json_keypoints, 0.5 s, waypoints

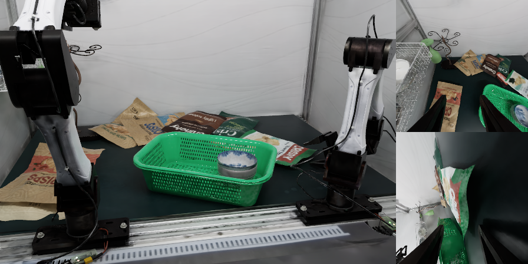R 272 -367 42, 71 55 -43, -35 -24 -90, 58. L 277 293 440, 85 -4 -52, -5 -100 0, 56. Camera -674 168 507, 92 -16 -36, -17 -98 0
{"right": {"points": [186.6, -433.9, 93.0, 286.0, -358.0, 76.9, 258.5, -376.6, 6.6]}, "left": {"points": [174.4, 298.4, 502.8, 274.9, 255.3, 440.6, 278.7, 330.9, 440.3]}}

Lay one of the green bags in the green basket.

{"right": {"points": [185.6, -433.6, 77.0, 285.1, -357.5, 62.1, 258.3, -376.1, -8.6]}, "left": {"points": [174.2, 298.5, 503.0, 274.7, 255.0, 440.9, 278.6, 330.7, 440.5]}}
